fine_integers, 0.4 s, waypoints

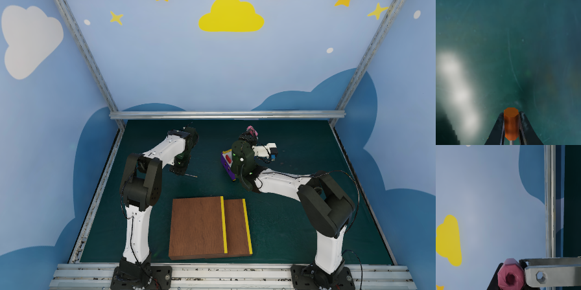R 462 -85 244, 95 -32 -3, -1 5 -100, 20. L 407 223 44, 7 26 -96, 97 -23 1, 14. Camera -126 36 892, 63 1 -78, 0 -100 -1
46236,-8536,24379,-10171,14780,-13968,2016,40675,22347,4355,-23209,-18374,-3240,1404

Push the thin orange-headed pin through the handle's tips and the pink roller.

46436,-8535,23779,-10132,14795,-13924,0,40673,22344,4337,-23202,-18347,-3162,0
